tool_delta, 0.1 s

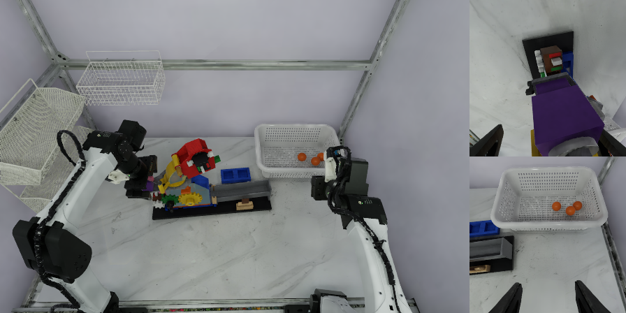R 278 643 450, -1 66 75, 100 0 1, 53. L -256 678 459, 17 97 18, 3 -19 98, 89. Camera 891, 1 76 65, 100 -1 0

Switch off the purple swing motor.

R500500500500500500501 L501500505500500500501
